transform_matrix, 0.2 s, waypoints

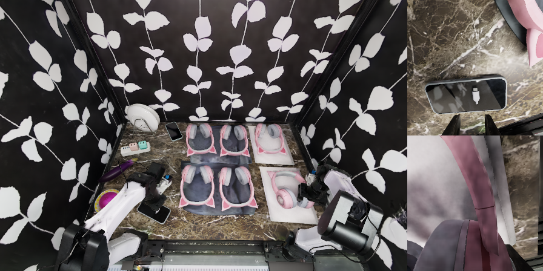R 196 -427 67, -3 -5 -100, -33 -94 5, 57. L 173 257 81, 6 1 -100, -52 -85 -3, 30. Camera -109 58 897, 64 -1 -77, 0 -100 2
right matrix: 0.945 -0.325 -0.027 0.196 -0.326 -0.944 -0.049 -0.427 -0.010 0.055 -0.998 0.067; gripper: 0.057
left matrix: 0.851 -0.521 0.058 0.173 -0.522 -0.853 0.005 0.257 0.047 -0.035 -0.998 0.081; gripper: 0.030

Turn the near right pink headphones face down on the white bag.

right matrix: 0.945 -0.326 -0.025 0.196 -0.327 -0.944 -0.049 -0.427 -0.008 0.055 -0.998 0.067; gripper: 0.018
left matrix: 0.866 -0.500 0.003 0.163 -0.500 -0.866 0.006 0.261 -0.001 -0.006 -1.000 0.079
